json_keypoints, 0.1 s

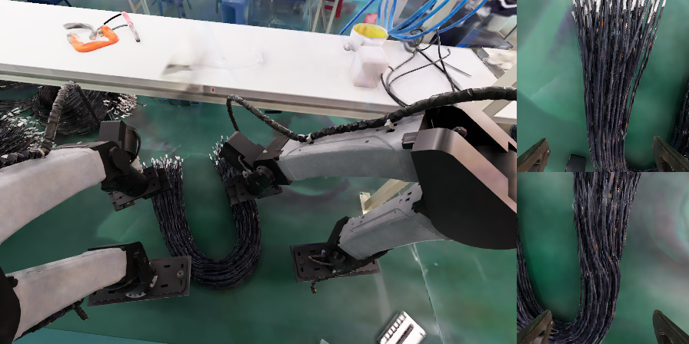R 195 -33 175, 28 13 -95, 22 -97 -7, 93. L 208 240 177, 23 3 -97, 36 -93 5, 93. Camera -80 -1 706, 54 -10 -84, -11 -99 5
{"right": {"points": [161.7, -49.6, 288.6, 183.0, 21.5, 178.7, 207.4, -88.5, 170.4]}, "left": {"points": [180.5, 235.6, 293.5, 228.7, 187.0, 179.9, 188.1, 292.3, 173.8]}}

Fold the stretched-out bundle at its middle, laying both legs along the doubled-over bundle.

{"right": {"points": [151.8, -75.3, 297.3, 164.1, -14.5, 180.1, 186.2, -125.5, 179.4]}, "left": {"points": [186.1, 250.0, 302.4, 220.5, 200.3, 184.3, 185.2, 307.9, 183.0]}}
